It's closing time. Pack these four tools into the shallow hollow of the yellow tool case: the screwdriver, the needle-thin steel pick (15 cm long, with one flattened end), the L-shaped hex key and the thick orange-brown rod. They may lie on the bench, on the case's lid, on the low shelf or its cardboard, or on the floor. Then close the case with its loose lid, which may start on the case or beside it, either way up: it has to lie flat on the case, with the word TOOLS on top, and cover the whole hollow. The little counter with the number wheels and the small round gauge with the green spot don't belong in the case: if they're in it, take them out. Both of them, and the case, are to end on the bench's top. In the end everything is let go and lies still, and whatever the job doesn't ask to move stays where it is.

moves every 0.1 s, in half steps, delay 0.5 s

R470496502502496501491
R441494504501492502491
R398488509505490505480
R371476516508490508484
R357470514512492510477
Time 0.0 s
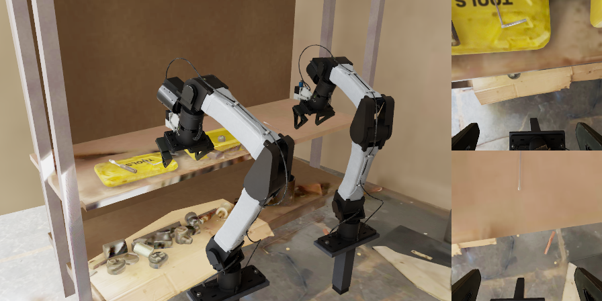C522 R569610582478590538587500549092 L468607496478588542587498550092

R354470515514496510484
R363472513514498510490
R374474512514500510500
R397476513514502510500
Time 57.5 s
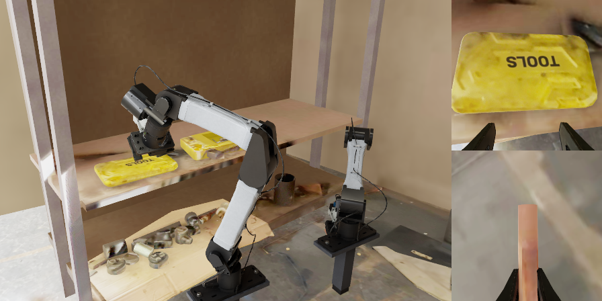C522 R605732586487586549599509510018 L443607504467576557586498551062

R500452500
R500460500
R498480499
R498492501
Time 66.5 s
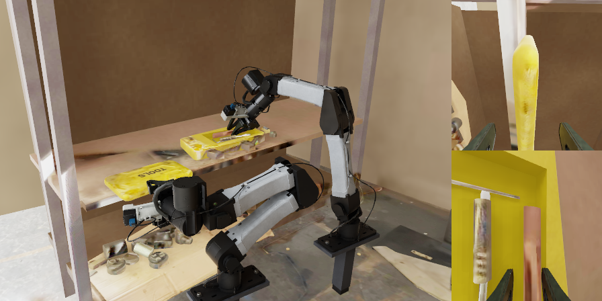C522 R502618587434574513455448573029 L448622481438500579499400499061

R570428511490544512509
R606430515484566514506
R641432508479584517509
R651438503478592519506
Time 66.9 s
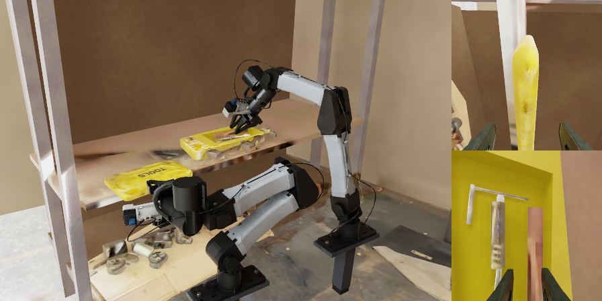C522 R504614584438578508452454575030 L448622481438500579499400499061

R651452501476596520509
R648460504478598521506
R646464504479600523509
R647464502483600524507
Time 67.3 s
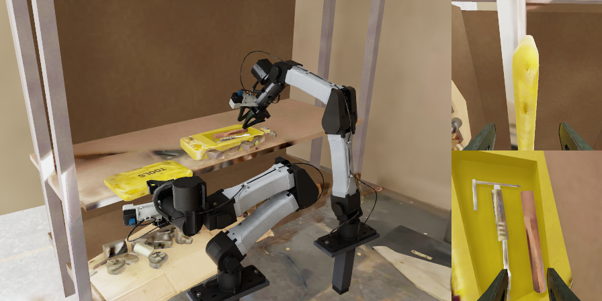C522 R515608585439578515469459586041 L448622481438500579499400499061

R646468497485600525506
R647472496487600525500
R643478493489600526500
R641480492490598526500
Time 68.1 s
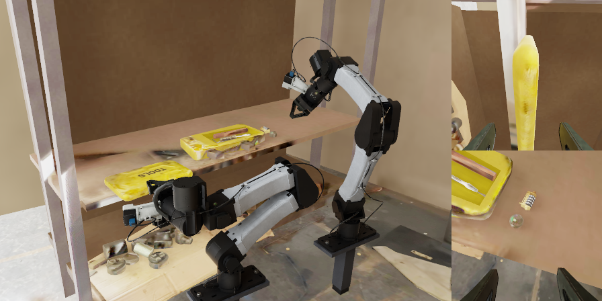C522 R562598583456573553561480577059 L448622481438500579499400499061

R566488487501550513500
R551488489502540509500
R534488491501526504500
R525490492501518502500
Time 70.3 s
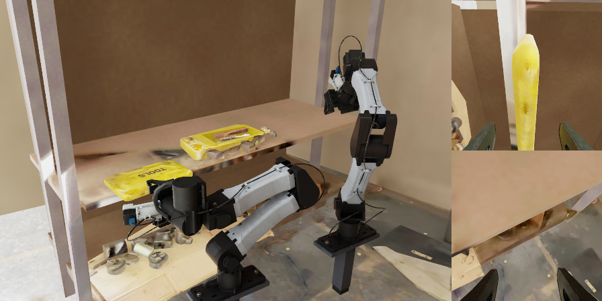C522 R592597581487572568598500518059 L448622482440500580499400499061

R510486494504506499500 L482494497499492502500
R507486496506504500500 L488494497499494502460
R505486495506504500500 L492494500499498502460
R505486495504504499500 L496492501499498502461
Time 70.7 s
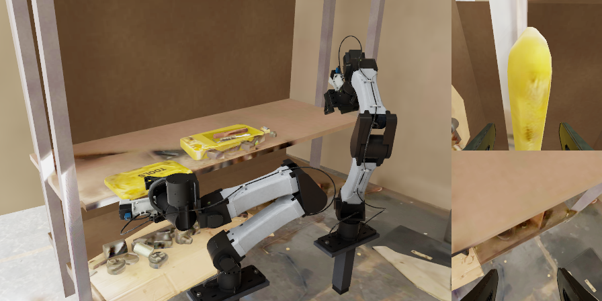C522 R592597581488572568598500517059 L445622488441501581498400499061

R505488497 L496494501499498502478
R504490499 L496494501499500502479
R504490499 L496494501500500500479
R504490499 L496496501500500500479
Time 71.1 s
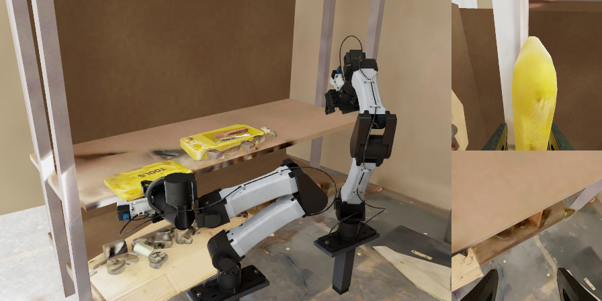C522 R593597581489572568599500516059 L442623488438501579498400499031

R502490499 L496468501
R502490499 L496444501
R502490499 L496420505
R502490499 L500402508500500508490
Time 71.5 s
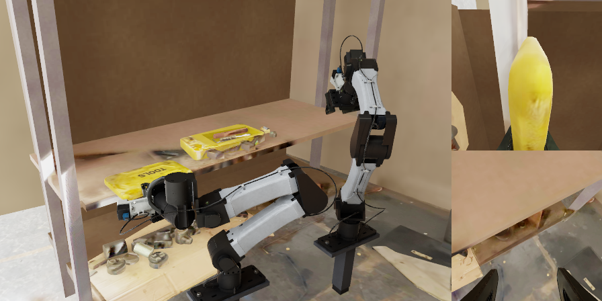C522 R593597581489572568599500515059 L442622488438501578498400499021

R502490499 L508406525499502512490
R502488499 L516418540498504514490
R502490499 L528438556499504512490
R502490499 L533442559501502513490
R502488499 L534446555502500515490
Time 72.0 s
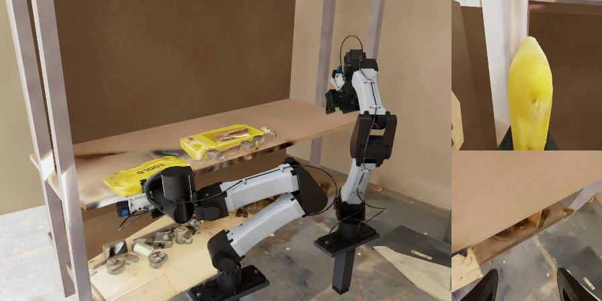C522 R593597581490572568599500515059 L442618488438503578493400499021

R502490499 L532444548502496515490
R502488499 L530446542504494514490
R502488499 L528444539506492514490
R502488499 L526440534506492514490
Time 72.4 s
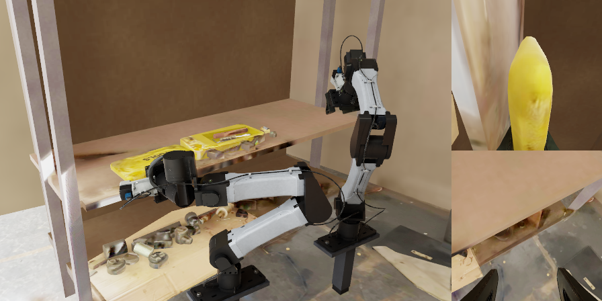C522 R593597581490572568599500515059 L446613496443505582492400500021

R502490499 L526438532509492513490
R502490499 L524434532509492511490
R502488499 L526432532511492511490
R502490499 L528432535512490510490
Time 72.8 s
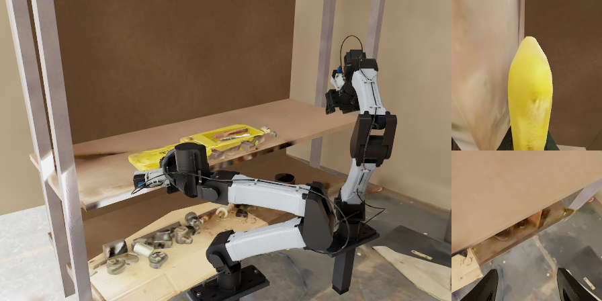C522 R593597581490572568599500515059 L454612508450506586493400503021

R502488499 L527434537512490508490
R502488499 L527430537514488508490
R502488499 L529432537517488507490
R502488499 L535430539517486507490
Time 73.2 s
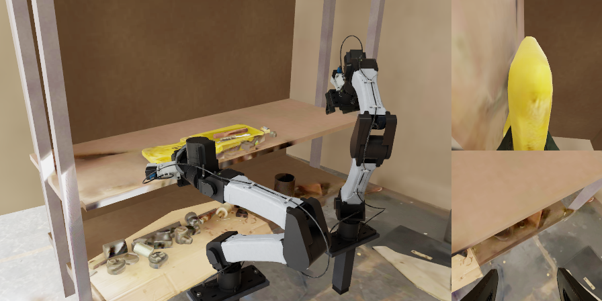C522 R593597580490572568599500515059 L461612516454508588495400506021

R502488499 L540432542517486505490
R502490501 L548430545518482503490
R502494501 L552432546518482503490
R502494501 L561428548520478502490
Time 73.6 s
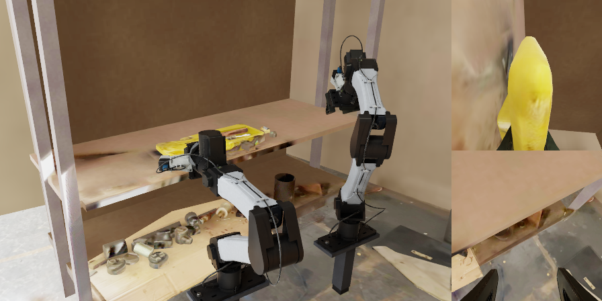C522 R593597580490572568599500515059 L469611525458510590496400509021

R500496500 L568430552519474499490
R500496500 L573432552517472499490
R500496500 L570436547518470497490
R500496500 L553452534518470497490
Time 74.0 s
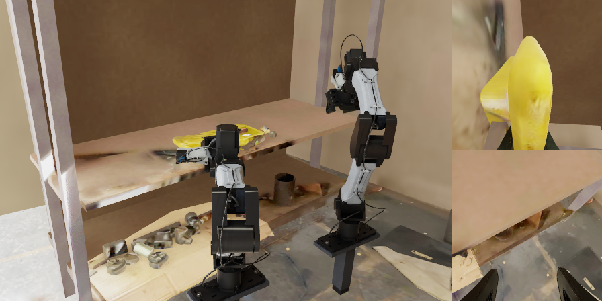C522 R593596580490572569599500515059 L482610537460509591500400510021

R500496500 L541466524516474494490
R500496500 L518480509514478496490
R500496500 L508484502514484494490
R500496500 L499474498512488493490
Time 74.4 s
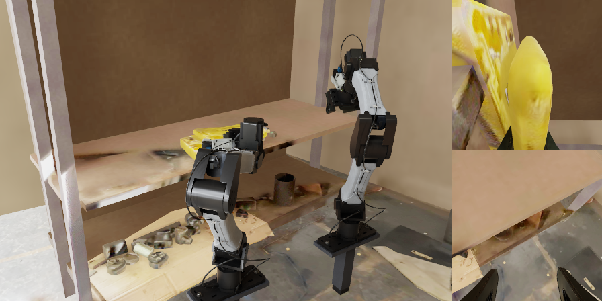C522 R593596580490572569599500514059 L499608549457506590503400509021

R500496500 L499474496510492494490
R500496500 L501474498509496496490
R500496500 L504474499510498494490
L504474499509498496490
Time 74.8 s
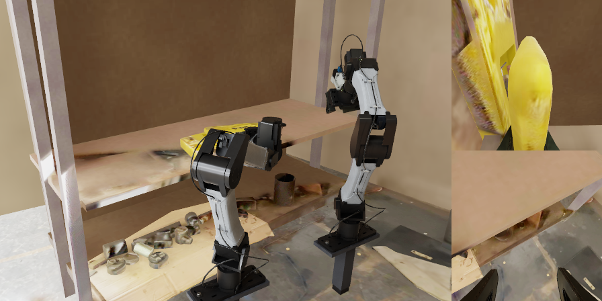C522 R593596580490572569599500514059 L507609554449503586504400506021

L504474499509498496490
L504474499509498496490
L504476499507500496490
L506476500508500494490
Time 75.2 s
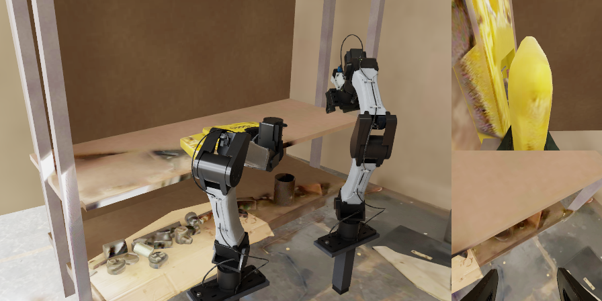C522 R593596580490572569599500514059 L506609554446502584503400505021

L506476500508500494490
L506474502510500494490
L506472502510500494490
L504474501510500494490
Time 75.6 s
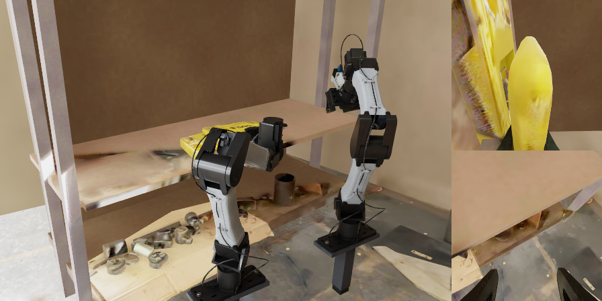C522 R593596580490571569599500514059 L506609554446502584503400505021

L506486502510500493490
L506500502510502493490
L506512502510502494490
L506526502505502497490
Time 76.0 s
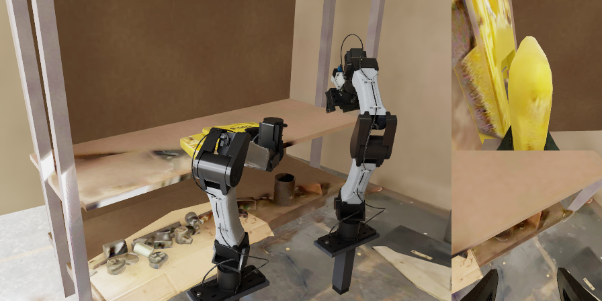C522 R593596580490571569599500514059 L506609554446503584504400506021

L506526502
L506520502
L506510500505502497537
L506506502502502499537
L506506502500502500527
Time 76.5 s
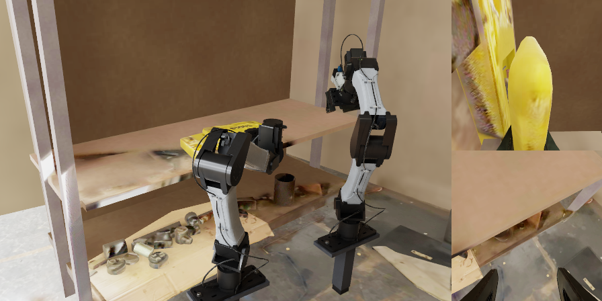C522 R593596580490571569599500514059 L506610554446501584502400503021

L506510502
L506510502
L506510502
L506510500
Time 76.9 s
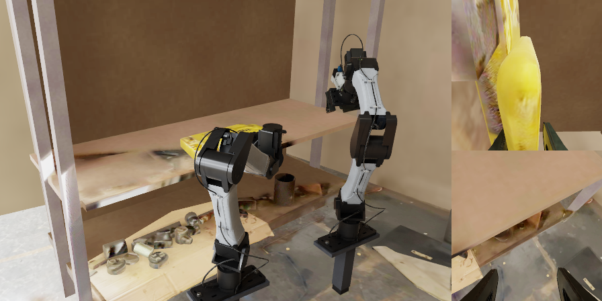C522 R593596580490571569599500514059 L506613554446500584501400501031

L518510482
L529510464
L535508450492504506500
L531500442485502510500
L521498456469508522505
L515494475456514529505
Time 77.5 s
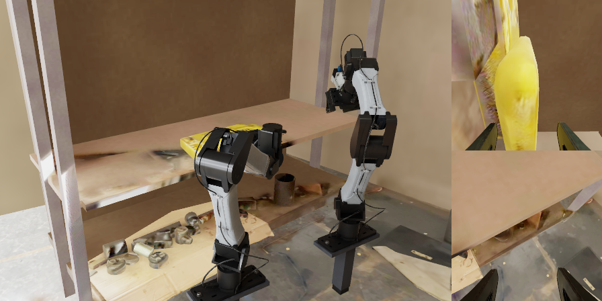C522 R593596580490571569599500514059 L506612554446500584501400500057

L519474491452522530507
L533462501451530528505
L541466503446534530506
L545474504440538535500
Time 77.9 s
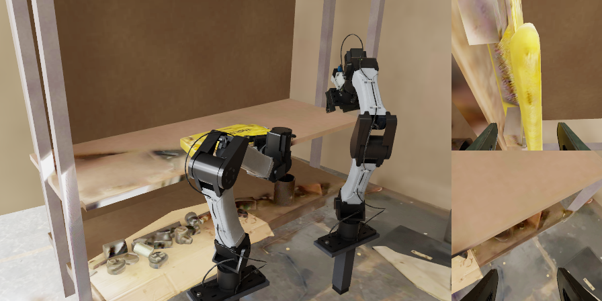C522 R593596580490571569599500514059 L513614548450503587505400506057

L550488508435538538500
L551498510435538538500
L551504510435538538500
L550506508435538538500
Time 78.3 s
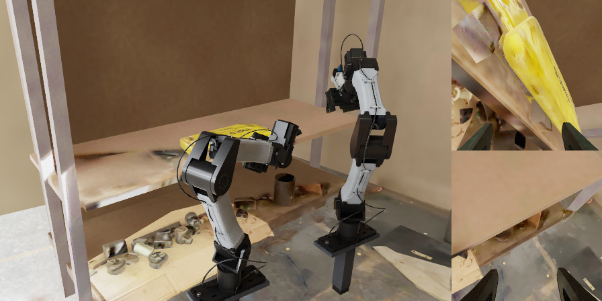C522 R593596580490571569599500514059 L514617544455526585534417544068

L548506507440536537505
L546506507443534534505
L531498515455528527500
L520490526467522520500
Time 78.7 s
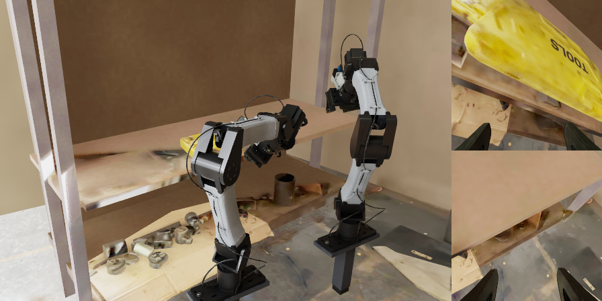C522 R593596580490571569599500514059 L519617543459550577559450563070

L505484528483516510500
L494484529492510506500
L488486521497504503500
L493490517
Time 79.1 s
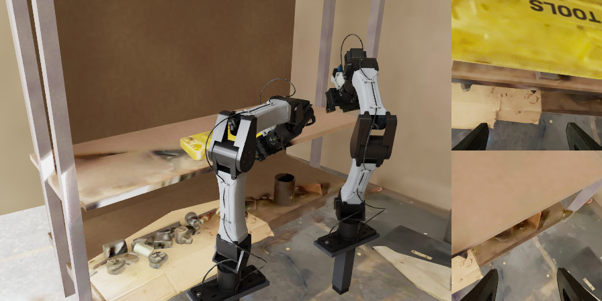C522 R593596580490571569599500514059 L524619543458567561576490564075

L499492512
L499492512
L499492512
L497492510
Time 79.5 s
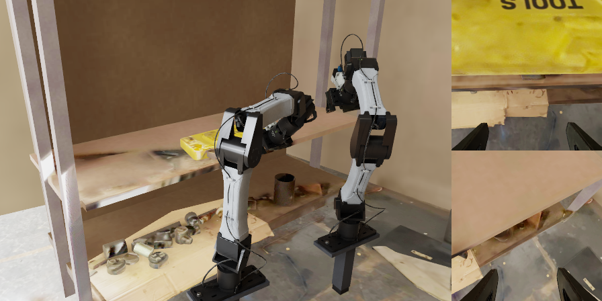C522 R593596580490571569599500514059 L526618545459571557581500558075

L497492510
L497492510
L497492510
L497492510
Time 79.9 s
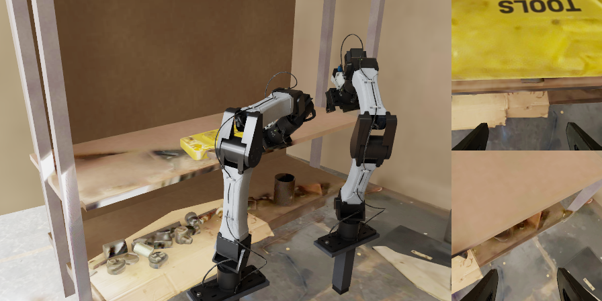C522 R593596580490571569599500514059 L526618546459571557582502557075

L497492510
L495494509
L496496505
L499498504
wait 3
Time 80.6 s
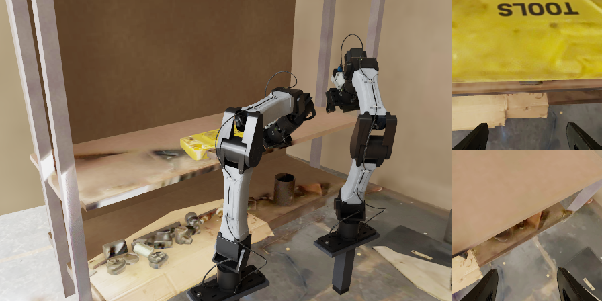C522 R593596580490571569599500514059 L526617547459571557582501557075

hold
L488494513
L478492525
L472490534502498501500
L474490534
L480492534
L484494533
L489496532
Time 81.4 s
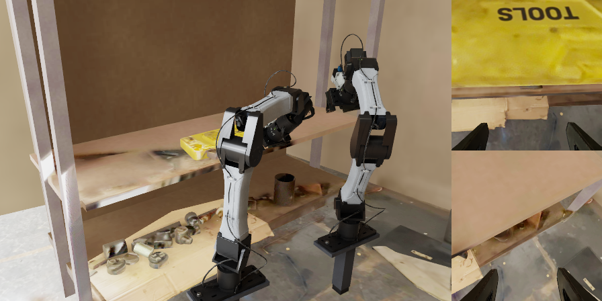C522 R593596580490571569599500514059 L524617548458571557582501558075

L486496534
L484496535500504500500
L484494535
L483498532
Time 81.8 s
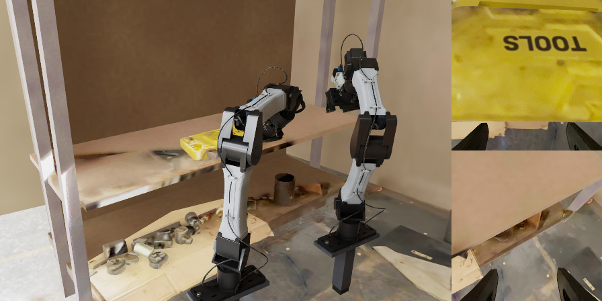C522 R593596580490571569599500514059 L520615554457570557580501559075

L483500532
L484502529
L487504525
L491504518
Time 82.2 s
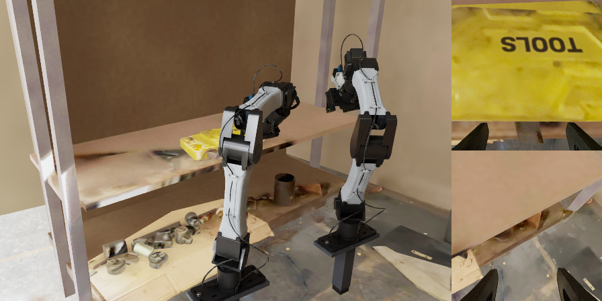C522 R593596580490571569599500514059 L517614559458571557581501558075

L495504511
L498504508
L498504506
L498504506
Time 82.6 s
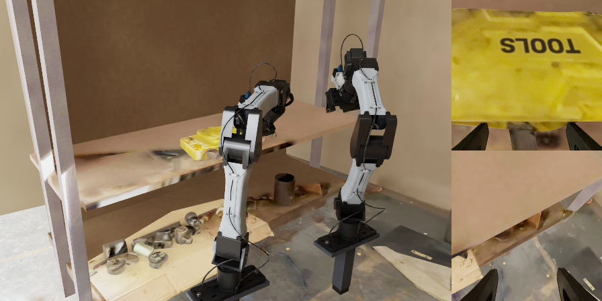C522 R593596580490571569599500514059 L515614564459571557582501558075

L498504506
L498504506
L498504506
L498504506
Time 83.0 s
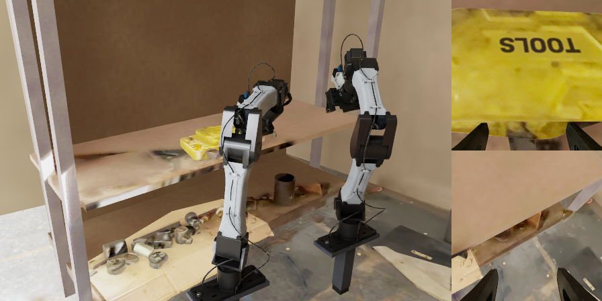C522 R593596580490571569599500514059 L514614565459571557582501557075

L499504502
L499504502
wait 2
L506490487500502500500
L514478473
L510454449505510504505
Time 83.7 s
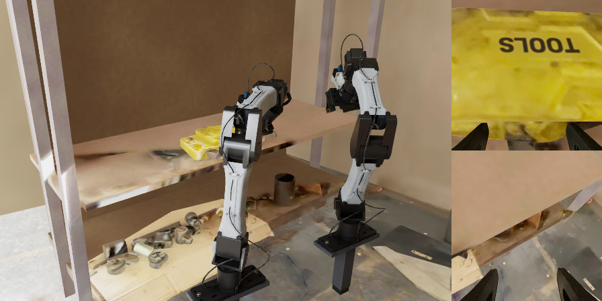C522 R593596580490571569599500514059 L514614565459571558582501557075

L505430431515518506505
L500412413521524508507
L491408406524528511505
L488430418519524514505
L491454429512522516500
L496474449504518516500
L499484460503514513500
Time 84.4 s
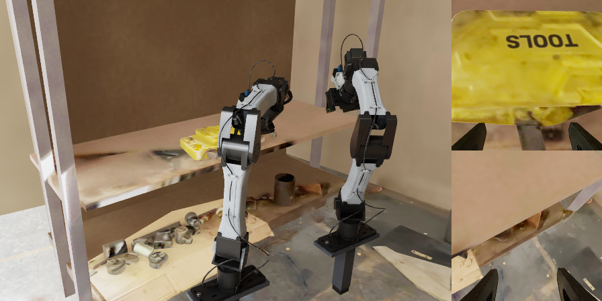C522 R593596580490571569599500514059 L514610560461569561584501554081

L502494471502510509500
L504500478500508506500
L505502483499504504500
L505504483
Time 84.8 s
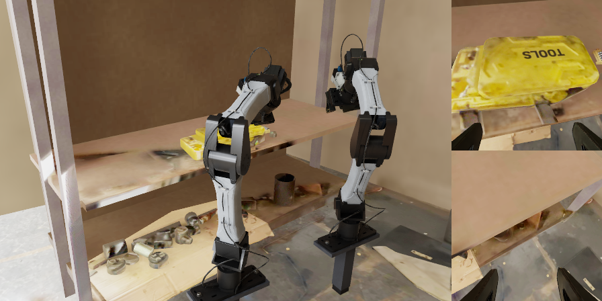C522 R593596580490571569599500514059 L512596549467560573590497544086

L505502483
L505502483
L505502483
L505502483
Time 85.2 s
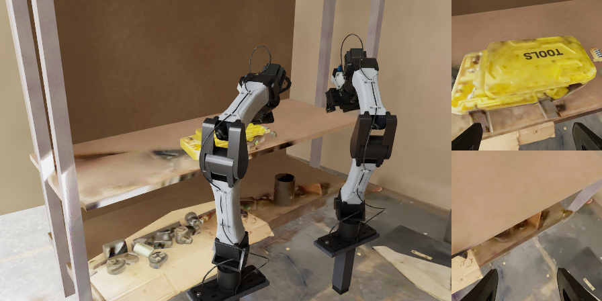C522 R593596580490571569599500514059 L511595547468558575592500540086

L505502483
L500502485
L497502489
L498502493
L501504496
L501504498
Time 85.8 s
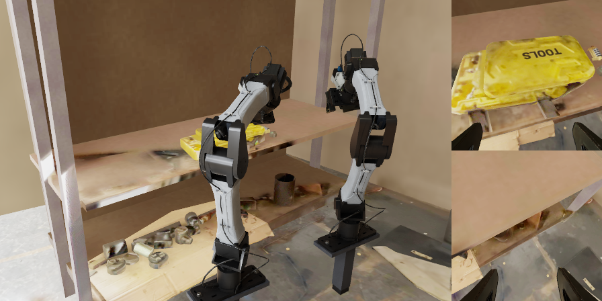C522 R593596580490571569599500514059 L512595546468558575592500539086

L501504498
L501504498
L501504498
L501504498
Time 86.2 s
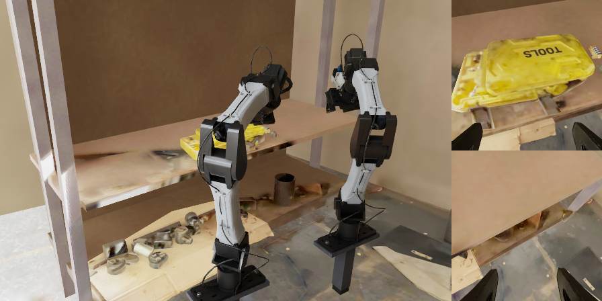C522 R593596580490571569599500514059 L512595545468558575592500539086

L501504498
L499504498
hold
hold
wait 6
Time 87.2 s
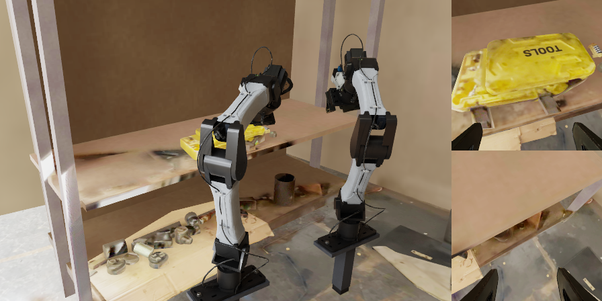C522 R593596580490571569599500514059 L512595545468558575592501539086

hold
hold
hold
hold
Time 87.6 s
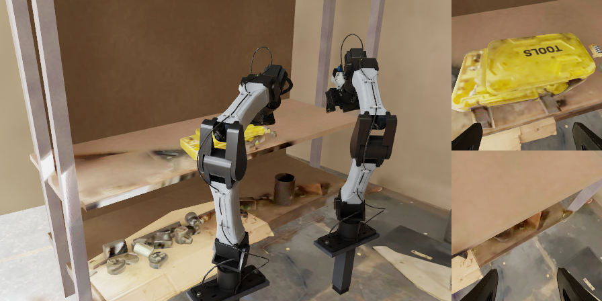C522 R593596580490571569599500514059 L512595545468558575592501539086

hold
hold
hold
hold
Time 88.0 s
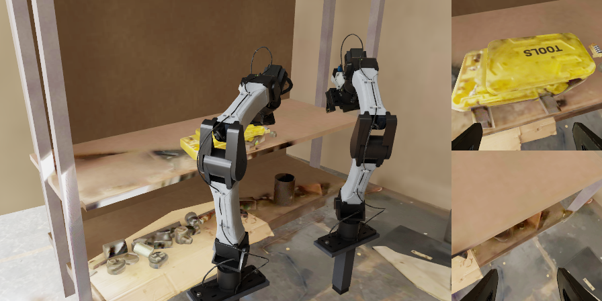C522 R593596580490571569599500514059 L512595545468558575592501539086

done
